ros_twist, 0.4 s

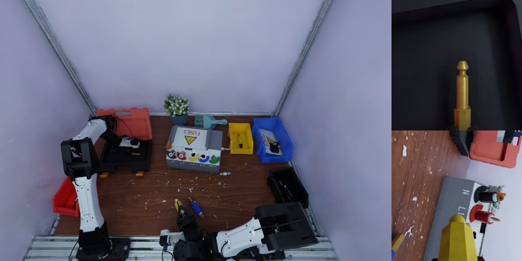R 114 -6 108, 87 42 -27, 20 20 96, 26. L 434 297 37, -5 -42 -90, -99 12 0, 10. Camera -117 -69 877, 64 1 -77, 0 -100 -1

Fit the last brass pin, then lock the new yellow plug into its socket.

right_twist: {linear: {x: 0.008, y: -0.002, z: 0.016}, angular: {x: 0.23, y: 0.25, z: -0.07}}
right_gripper: {position: 0.014}
left_twist: {linear: {x: -0.009, y: -0.064, z: 0.070}, angular: {x: -0.17, y: -0.09, z: -0.11}}
left_gripper: {position: 0.000}
